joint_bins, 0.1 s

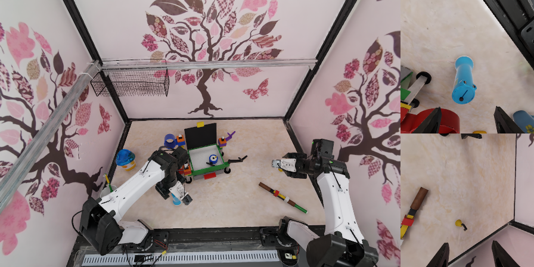R joints -19 61 59 -59 -21 -102, 254 -332 205, 56 18 -81, 83 -10 55, 54. L joints -36 78 67 -81 0 100, 170 180 150, -1 2 -100, -70 72 2, 62. Camera -125 60 888, 64 -1 -77, -3 -100 -1

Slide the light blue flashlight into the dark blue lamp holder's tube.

128 128 128 128 128 128 148 128 129 123 133 128 135 167
